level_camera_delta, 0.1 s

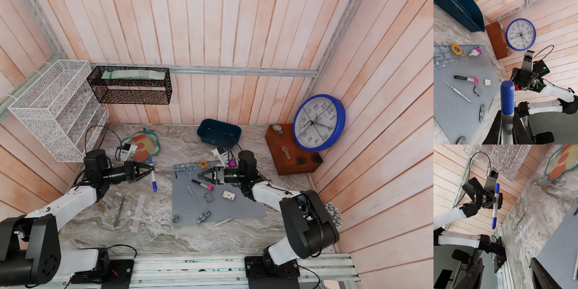R -28 655 389, -99 14 6, 15 85 50, 54. L -225 643 407, 93 15 34, 25 -93 -28, 12. Camera 853, 3 77 64, 100 -4 0

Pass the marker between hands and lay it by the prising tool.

R518536475527493467499 L444548476485477535488
